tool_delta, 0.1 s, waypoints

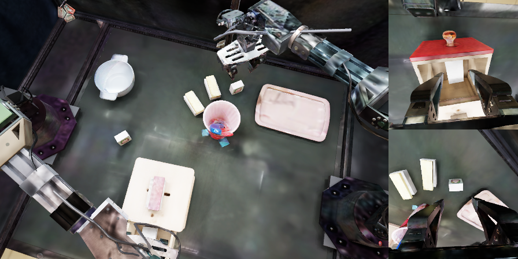R 133 619 386, 1 100 -1, 91 0 42, 53. L -114 642 -60, -9 100 2, -97 -9 21, 48. Camera 723, 0 94 33, 100 0 0

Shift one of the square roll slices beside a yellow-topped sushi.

R501499516500500500501 L500500501501501500501
